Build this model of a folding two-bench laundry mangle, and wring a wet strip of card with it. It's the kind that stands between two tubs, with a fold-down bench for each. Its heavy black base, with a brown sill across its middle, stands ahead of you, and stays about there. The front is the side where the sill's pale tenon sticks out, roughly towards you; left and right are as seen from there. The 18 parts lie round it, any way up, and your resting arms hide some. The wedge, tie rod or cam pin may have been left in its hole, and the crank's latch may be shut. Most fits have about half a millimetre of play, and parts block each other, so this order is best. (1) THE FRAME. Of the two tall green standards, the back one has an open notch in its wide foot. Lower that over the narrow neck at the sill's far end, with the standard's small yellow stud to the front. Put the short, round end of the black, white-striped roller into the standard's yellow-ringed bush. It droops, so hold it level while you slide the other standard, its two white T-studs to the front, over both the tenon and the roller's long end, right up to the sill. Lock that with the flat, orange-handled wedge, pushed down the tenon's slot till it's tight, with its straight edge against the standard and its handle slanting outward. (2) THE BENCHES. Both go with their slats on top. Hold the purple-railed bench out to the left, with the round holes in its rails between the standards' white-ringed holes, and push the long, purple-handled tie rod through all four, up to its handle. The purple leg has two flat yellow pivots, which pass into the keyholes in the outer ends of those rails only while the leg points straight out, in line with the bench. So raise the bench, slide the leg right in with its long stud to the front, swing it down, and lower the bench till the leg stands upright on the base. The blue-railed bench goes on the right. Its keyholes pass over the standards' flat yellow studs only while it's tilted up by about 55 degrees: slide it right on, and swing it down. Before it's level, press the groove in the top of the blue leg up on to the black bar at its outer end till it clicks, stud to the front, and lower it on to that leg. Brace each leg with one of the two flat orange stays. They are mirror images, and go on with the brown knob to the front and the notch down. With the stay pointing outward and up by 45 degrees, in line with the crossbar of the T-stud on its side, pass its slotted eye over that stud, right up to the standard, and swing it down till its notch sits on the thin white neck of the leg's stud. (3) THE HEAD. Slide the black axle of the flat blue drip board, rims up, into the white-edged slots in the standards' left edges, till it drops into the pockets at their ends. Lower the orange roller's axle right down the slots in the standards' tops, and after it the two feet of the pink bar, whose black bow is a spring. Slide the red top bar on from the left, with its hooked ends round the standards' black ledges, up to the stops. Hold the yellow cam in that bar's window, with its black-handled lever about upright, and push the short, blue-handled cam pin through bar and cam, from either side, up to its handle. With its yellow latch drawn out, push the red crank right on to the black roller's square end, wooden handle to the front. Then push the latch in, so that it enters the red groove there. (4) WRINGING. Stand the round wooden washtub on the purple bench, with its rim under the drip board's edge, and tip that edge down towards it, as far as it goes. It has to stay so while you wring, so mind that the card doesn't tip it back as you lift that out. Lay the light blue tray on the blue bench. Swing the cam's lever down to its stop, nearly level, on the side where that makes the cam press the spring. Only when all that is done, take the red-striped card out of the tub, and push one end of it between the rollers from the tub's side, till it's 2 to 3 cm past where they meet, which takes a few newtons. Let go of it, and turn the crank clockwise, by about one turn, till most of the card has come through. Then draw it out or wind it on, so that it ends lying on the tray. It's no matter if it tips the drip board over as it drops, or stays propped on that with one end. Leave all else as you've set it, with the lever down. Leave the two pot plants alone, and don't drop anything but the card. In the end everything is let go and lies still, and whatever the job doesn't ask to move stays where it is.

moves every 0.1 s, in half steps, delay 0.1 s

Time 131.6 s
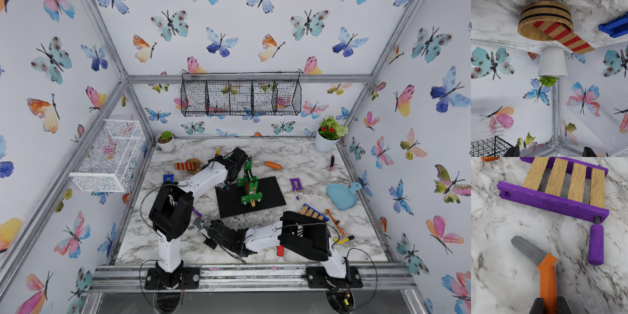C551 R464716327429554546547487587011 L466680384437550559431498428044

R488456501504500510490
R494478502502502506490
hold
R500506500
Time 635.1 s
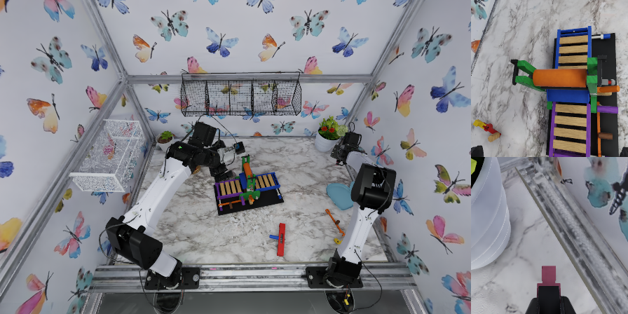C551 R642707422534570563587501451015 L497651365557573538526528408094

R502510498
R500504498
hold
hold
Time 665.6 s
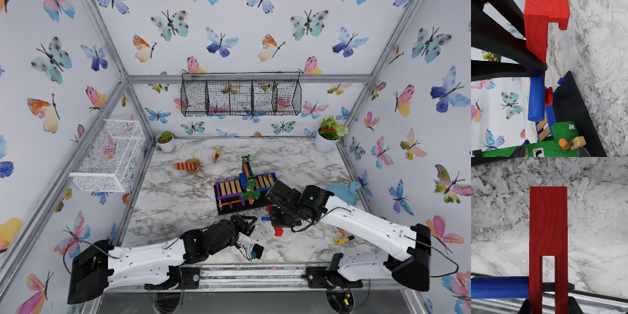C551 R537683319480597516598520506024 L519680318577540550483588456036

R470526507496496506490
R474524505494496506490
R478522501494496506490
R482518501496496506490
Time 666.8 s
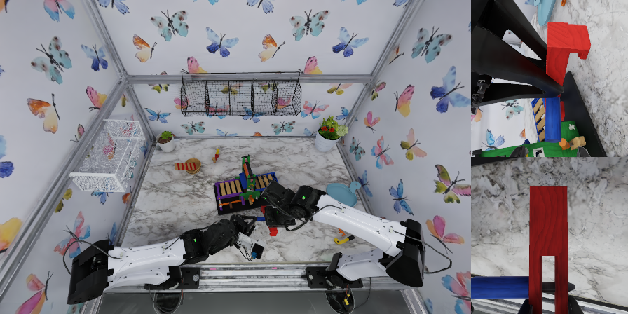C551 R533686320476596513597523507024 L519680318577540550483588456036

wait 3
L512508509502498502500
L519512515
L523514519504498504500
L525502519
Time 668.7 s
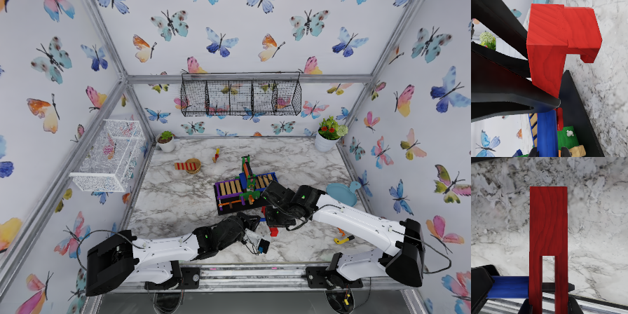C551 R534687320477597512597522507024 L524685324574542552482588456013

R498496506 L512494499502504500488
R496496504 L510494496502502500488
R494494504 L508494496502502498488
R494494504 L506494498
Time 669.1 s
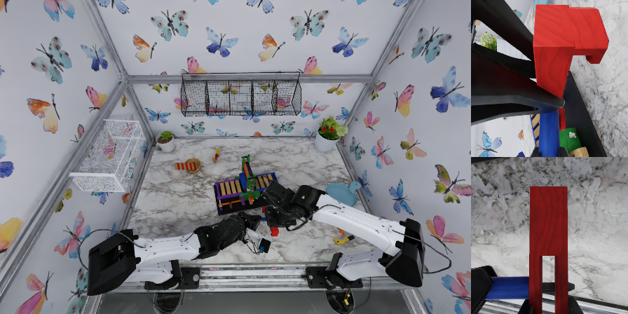C551 R535687320479597513598521507024 L525685324574542552481588456012

R494494504 L504494498
R492494504 L504494498
R492494504 L504494498
R494494504 L504494498
R494494504 L504494498
R494496504 L504494498
R492496504 L504494498
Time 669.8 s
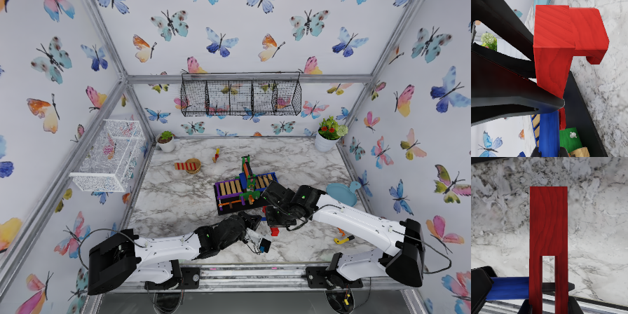C551 R535687320479597513598520506024 L525684324574542553481588457012

R492496504 L504496498
R492496504 L504496498
R494496504 L504496498
R492496502 L502496498
R492496502 L502496498
R494496502 L498502502500500502490
R494496502 L492506506500498504490
R494496502 L482508507500496500490
R494496502 L474508507498494496490
R494496502 L472508507498492496490
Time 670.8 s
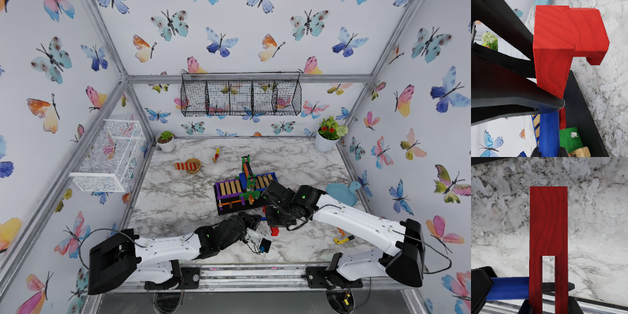C551 R535687320479597514598521506024 L525684325574541553482589457012

R496498500 L474508503498492496490
L480512499498490498490
R504502496 L482512499496490502490
R504504496 L482512499496490504490
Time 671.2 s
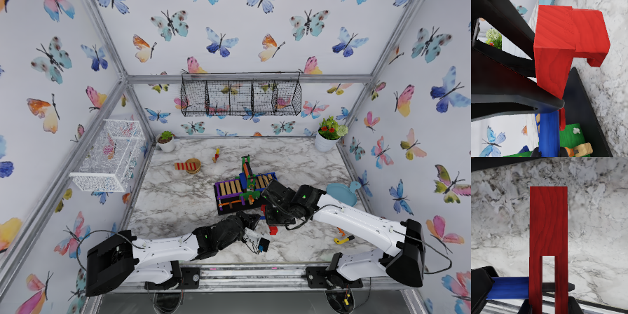C551 R534686321476596515597523506024 L523684325574539555484589458012

R504504496 L484512501496492506490
R504504496 L484510501494494508490
R504504498 L484510503494498506490
R504504498 L484510505494500506490
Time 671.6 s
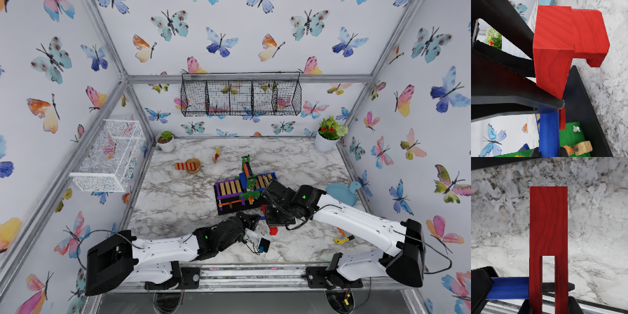C551 R533686321476596514597523507024 L523684325573540556484589458012

R504504498 L484512505494502504490
R504504498 L486512501494504500490
R504502498 L486514501496500500490
R504504498 L486514499498498498490
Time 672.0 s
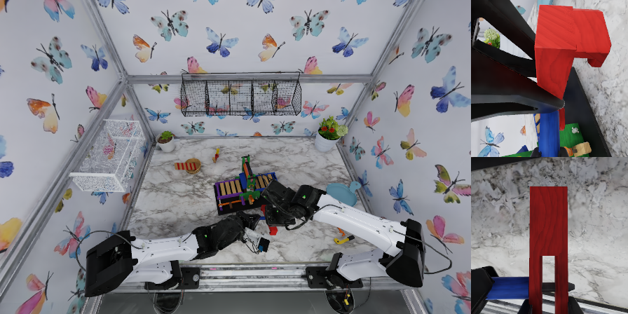C551 R533686321476596514597523506024 L523684325574540554483589457012

R504502498 L486514499498494498490
R504502498 L484514501498492498490
R504502498 L484512501498490502490
R504502500 L484512501498490504490
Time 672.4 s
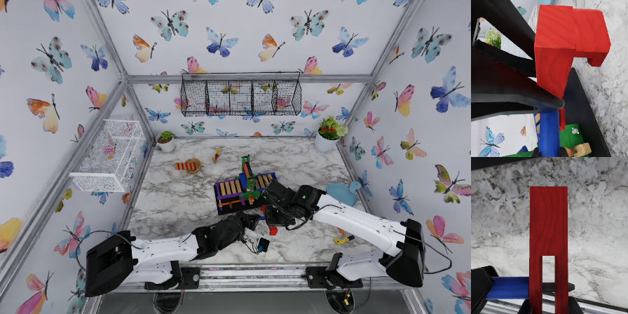C551 R533686320476596514597523506024 L523684325574540554484589457012

R504502500 L484512503498492506490
R504502500 L484510505496494508490
R504502500 L484510505496496506490
R504502500 L484512507496498504490
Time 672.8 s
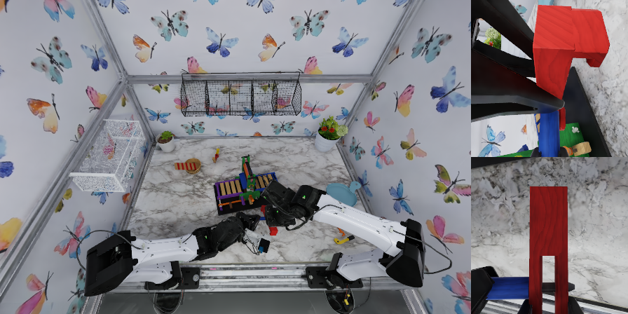C551 R533686320476596514597523507024 L523684324573540555484589458012

R504502500 L484512505
R504502500 L486512503496496502490
L490510500496498500490
L494506498496500498490
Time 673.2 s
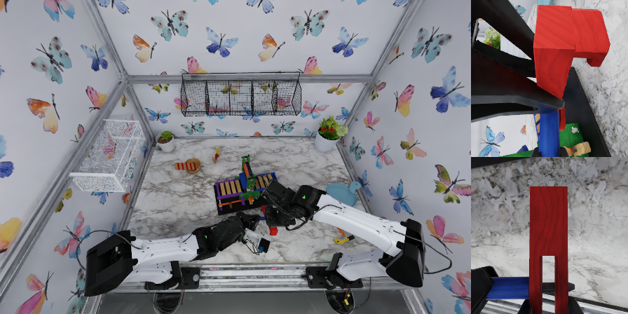C551 R533686320476596514597523507024 L523684324574540555483589457012

L494506498
L494506498
L494506498
L494506498
L494506498
L494506500
L496506500
R504502502 L496506500
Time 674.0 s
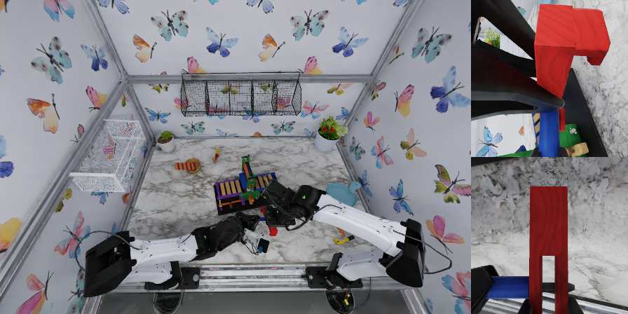C551 R533686320476596513597523507024 L523684324574540554484588456012

R504502502 L496504502
R504502502 L496506502
L496504502
L496504502
L498504502
L498504502
L498504502
L498504502
L498504502
L498504502
L498504502
L498504502
L498504500
L498504500
L498504500
L498504500
L498504500
L498500504502498500490
L498494506502496498490
L496496508
L496496508502496500490
L482496505
L472496501
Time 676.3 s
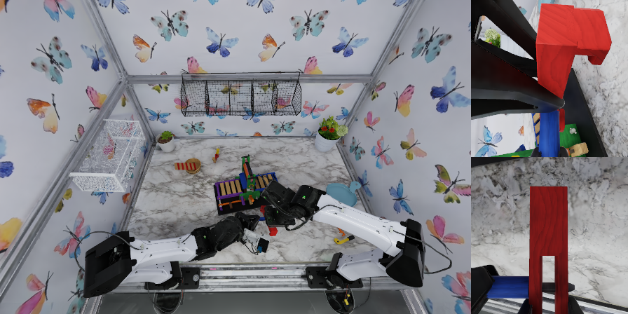C551 R533686320476596513597524507024 L523684324574540554485588456012

R504502498 L470496501
R510502498 L472496501
R518504499496506494490 L474498501500498502490
R522504499496506492490 L472500501
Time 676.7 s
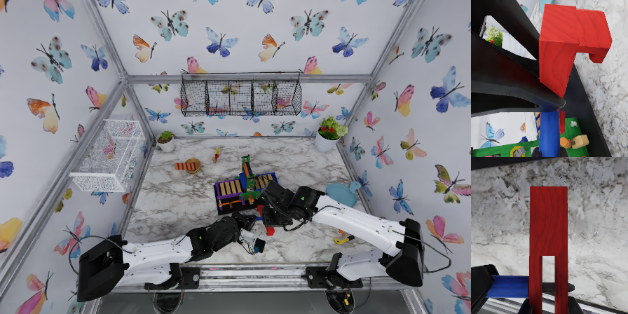C551 R530686320472595514596527511024 L519683324574539554485589457012

R526506499496506492490 L472502499
R532506500496508490490 L472504501
R536508500497510488490 L478506503
R540508502497510486490 L482508503498496504490
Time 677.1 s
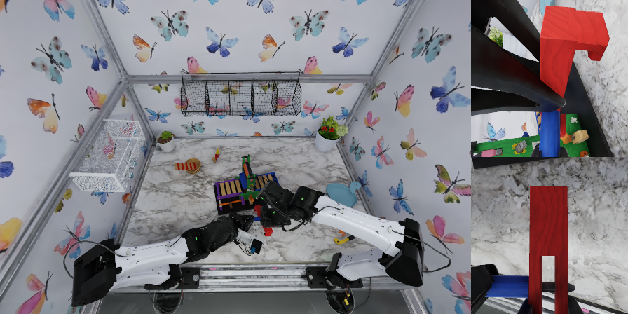C551 R528685320469594513595530512024 L517682323575539554485589457012

R544510502497512484490 L488508501498498504490
R544510502497512484490 L490508500
R544508502497512484490 L490508500
R544510502497512484490 L490508500
R544510502497512484490 L490508500
R544510502497512484490 L490508500
R544510502497512484490 L490508500
R544510502497512484490 L490508500
R544508502497512484490 L490508500
R544508502497512484490 L490508500
R544510502497512484490 L500508502498500500490
R544510502497512484490 L510508502498502500490
R544510502497512484490 L516506503498504498490
R542508504497510486490 L518504505
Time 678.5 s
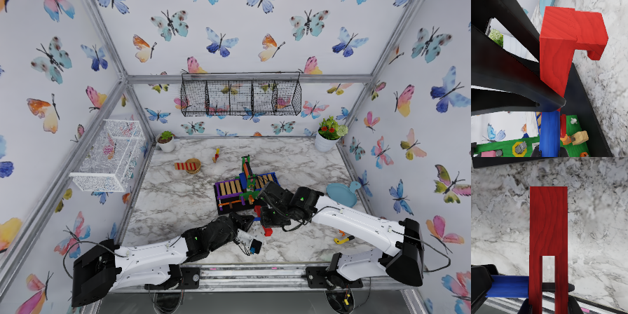C551 R528685319470594513595529512024 L518682323576539553484589457012

R536506504497510488490 L516504507498504498490
R530504503498508490490 L518504507498504498490
R526504501498506490490 L520504507496506498490
R522502501500506492490 L520504505498506498490
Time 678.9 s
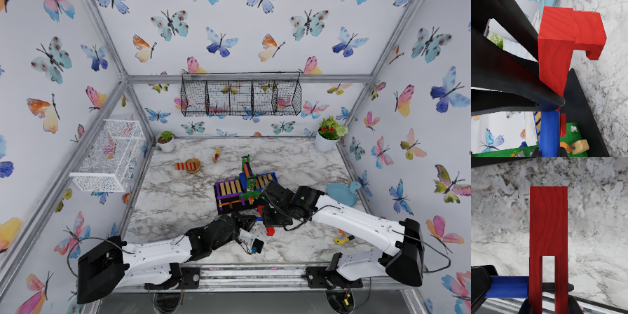C551 R531686320473595513596526509024 L520683324577538551485589457012

R512500499 L514502505
R494498496 L510498502
R484494493498496508490 L508498502
R482494493498496510490 L506498502
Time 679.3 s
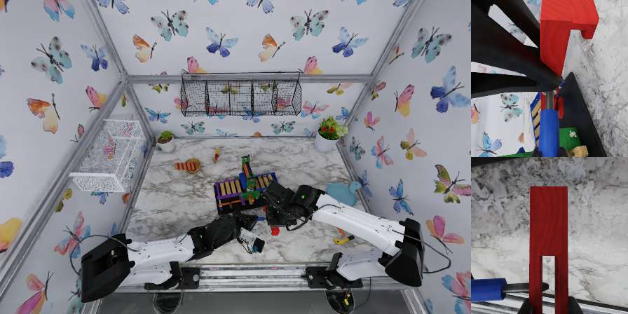C551 R536687321481597514598519506024 L521684324578537550486589456012

R482494493498496510490 L506498502
R482494495498496510490 L506498502
R482494495500496510490 L506496500
R484494497500496508490 L504498500
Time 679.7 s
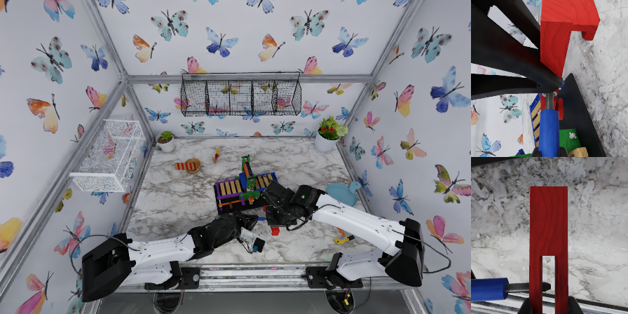C551 R535687320480597514598519506024 L522684324579537549485589456012

R488496497500498506490
R492498500
R494500500
R496500500
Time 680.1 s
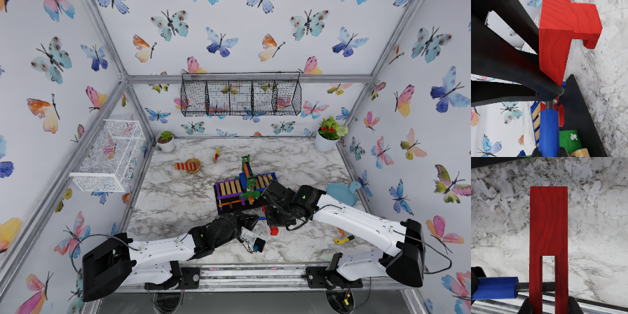C551 R534686320478597514598521506024 L522684324579537549485589456012

R496500500
R496500500
R496500500
hold
R496500500
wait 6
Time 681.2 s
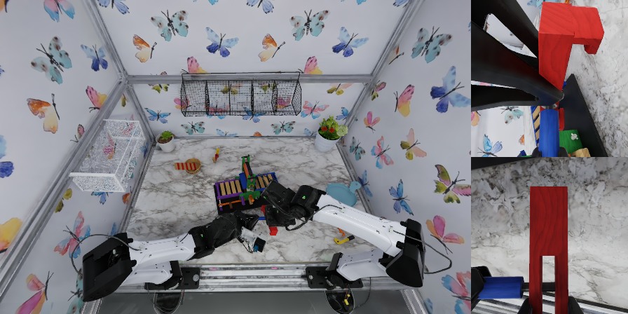C551 R534686320477596514597523506024 L522684324579537549485589457012

hold
R504502500
L496498500510502500490
L492498500520506503490
L488496499528508503490
R506502500 L486496499532510502490
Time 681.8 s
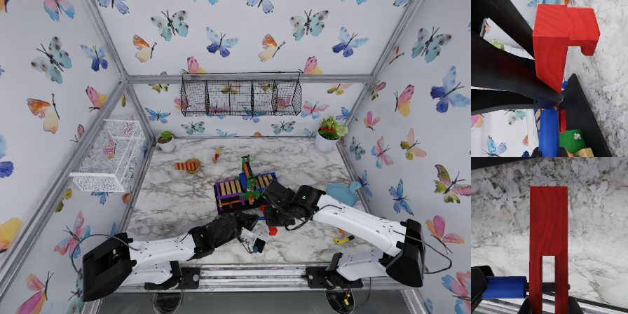C551 R533686320476596514597523507024 L522683324579536549483590461012

R506502500 L484494499534510502490
R508502500 L482494501534510502490
R508502500 L480492499534510504490
R508502500 L480492499536510504490
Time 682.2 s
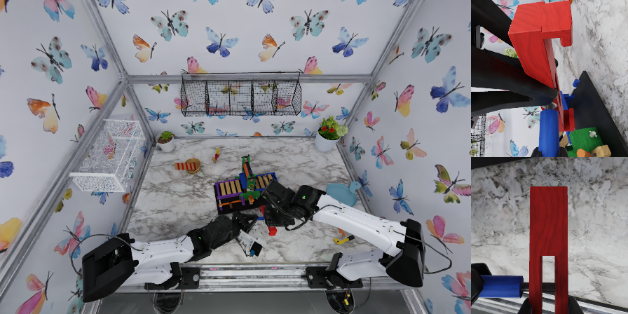C551 R533686320475596513597524507024 L521683324581530550480595476012

R508502500 L482494499526508501490
R508502500 L486496499516506499490
R508502500 L490498500510502498490
R506502500 L492498500
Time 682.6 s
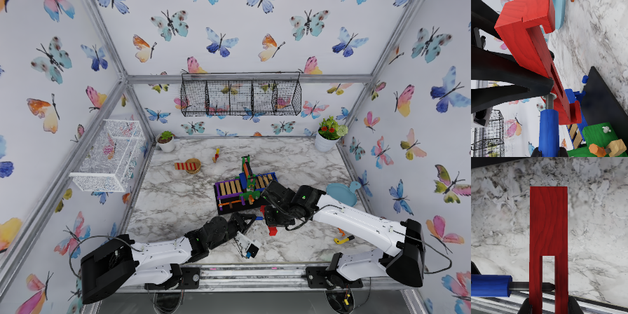C551 R533686320476596514597524507024 L520683324583526550477597487012

L492498500
L492498500
L492498500
L494498500
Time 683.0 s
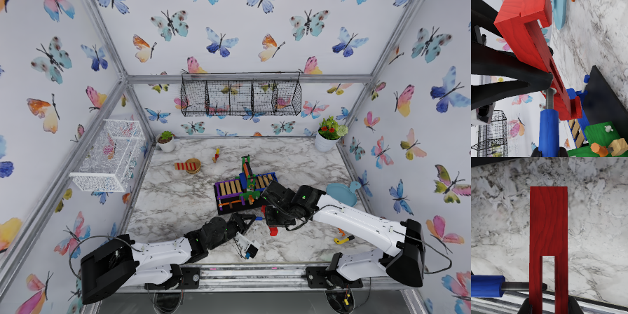C551 R534686320477596514597522506024 L519683324583524550478597490012

L496498500
hold
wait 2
L492498500506500500490
L486496497512502501490
